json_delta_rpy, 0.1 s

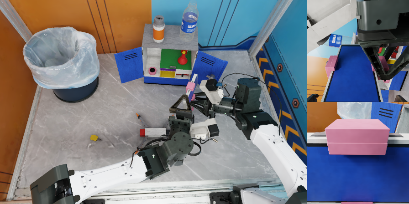R 331 -138 241, 41 86 -30, 90 -44 -4, 26. L 288 -102 282, 95 -32 -7, -13 -16 -98, 84. Camera 2 18 860, 47 -3 -88, -5 -100 0

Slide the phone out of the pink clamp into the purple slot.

{"right": {"grip": 0.00}, "left": {"position": {"x": 0.2, "y": 0.0, "z": 0.6}}}
